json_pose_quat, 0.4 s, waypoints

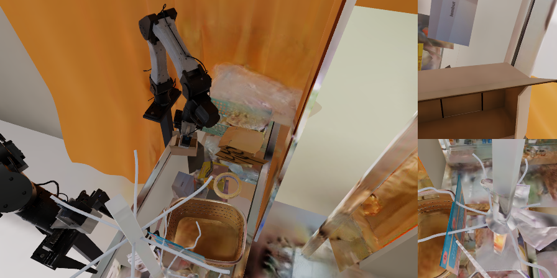R 278 -349 311, 83 3 -55, 3 -100 -1, 95. L 194 122 74, -25 -18 -95, -91 -29 30, 6. Camera 519 -435 820, -24 60 -77, 93 37 0
{"right": {"position": [0.278, -0.349, 0.311], "rotation": [0.012, -0.881, -0.010, -0.473], "gripper": 0.095}, "left": {"position": [0.194, 0.122, 0.074], "rotation": [0.148, 0.801, -0.577, -0.051], "gripper": 0.006}}

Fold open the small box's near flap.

{"left": {"position": [0.183, 0.112, 0.060], "rotation": [0.133, 0.804, -0.579, -0.025]}}
